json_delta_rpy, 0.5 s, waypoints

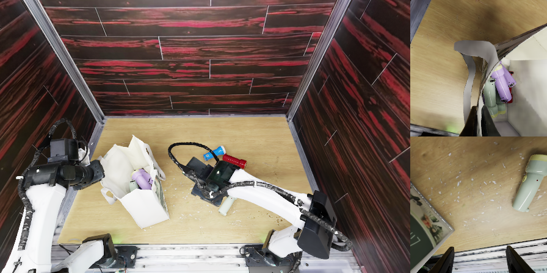R 177 -60 172, 22 15 -96, -37 -90 -23, 60. L 233 324 234, 48 -3 -88, 36 -90 23, 4. Camera -119 -59 886, 63 0 -78, -1 -100 -1

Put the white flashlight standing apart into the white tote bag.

{"right": {"position": {"x": -3.1, "y": -79.3, "z": -93.4}, "rotation": {"roll": -12.2, "pitch": 5.1, "yaw": -14.5}}, "left": {"position": {"x": 0.1, "y": 0.0, "z": 0.2}, "rotation": {"roll": 0.0, "pitch": -0.1, "yaw": 0.0}, "grip": 0.00}}
